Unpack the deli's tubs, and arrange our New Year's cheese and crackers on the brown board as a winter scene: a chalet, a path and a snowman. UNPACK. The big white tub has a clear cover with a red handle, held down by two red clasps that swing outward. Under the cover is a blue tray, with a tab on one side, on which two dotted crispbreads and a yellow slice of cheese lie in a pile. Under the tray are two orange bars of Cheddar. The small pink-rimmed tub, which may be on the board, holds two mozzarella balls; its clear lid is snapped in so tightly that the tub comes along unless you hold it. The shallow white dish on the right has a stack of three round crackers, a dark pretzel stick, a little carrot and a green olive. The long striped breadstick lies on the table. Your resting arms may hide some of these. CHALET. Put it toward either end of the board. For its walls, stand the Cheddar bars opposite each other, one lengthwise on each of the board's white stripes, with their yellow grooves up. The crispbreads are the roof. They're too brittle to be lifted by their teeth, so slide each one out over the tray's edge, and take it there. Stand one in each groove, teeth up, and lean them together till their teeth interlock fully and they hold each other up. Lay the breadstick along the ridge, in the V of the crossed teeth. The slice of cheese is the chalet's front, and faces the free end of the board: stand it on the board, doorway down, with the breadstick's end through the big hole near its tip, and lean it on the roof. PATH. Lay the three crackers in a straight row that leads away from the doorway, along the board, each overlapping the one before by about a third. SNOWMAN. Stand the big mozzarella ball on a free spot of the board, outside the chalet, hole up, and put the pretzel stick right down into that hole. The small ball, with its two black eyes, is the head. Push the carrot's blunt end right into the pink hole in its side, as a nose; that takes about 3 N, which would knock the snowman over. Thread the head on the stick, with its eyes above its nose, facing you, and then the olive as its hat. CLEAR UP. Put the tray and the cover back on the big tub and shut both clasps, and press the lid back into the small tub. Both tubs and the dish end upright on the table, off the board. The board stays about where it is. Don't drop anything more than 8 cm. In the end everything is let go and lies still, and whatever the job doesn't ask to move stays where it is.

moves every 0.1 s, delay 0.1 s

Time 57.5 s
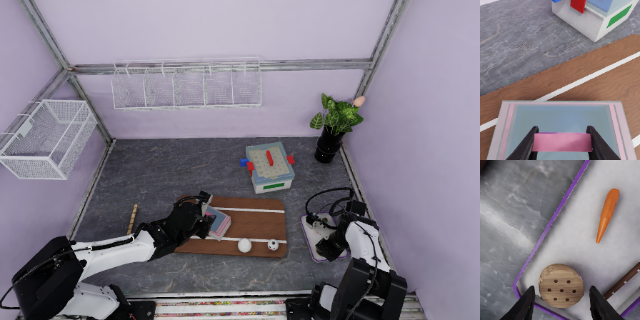C551 R574718326486598513575502566054 L473703352535563570588503454046

L497509497
L496510497
L496510497
L496510497
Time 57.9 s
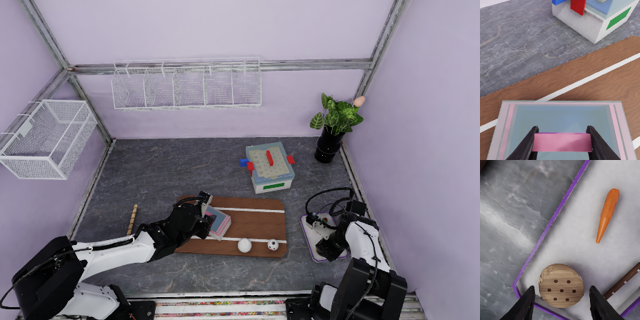C551 R574718326486598513575502566054 L473703352535561571589503454046

L496510497
L497510497
L496510497
L496510497498500503490
L497507498499500502490
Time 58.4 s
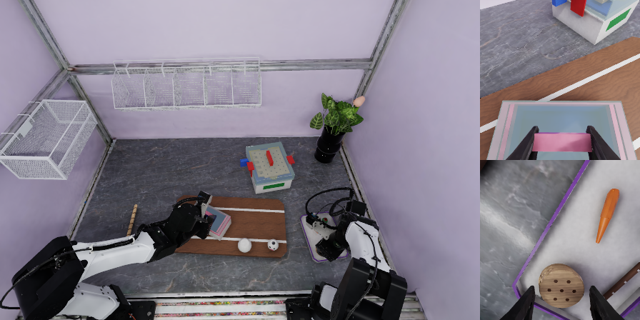C551 R574718326486598513575502566054 L473703352535561571589503454046

L498503498
L499500499500500501490
L500497500
L500491500
L500485500
L500479500
L500473500
L500474501
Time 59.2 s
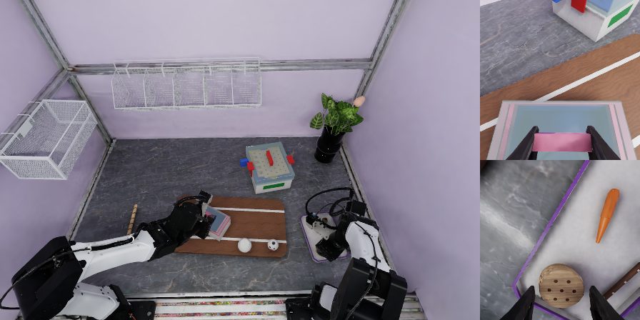C551 R574718326486598513575502566054 L473703351534563570589504454046

L502475502504500497490
L504477504504500496490
L505476505505500495490
L505476505505500495490
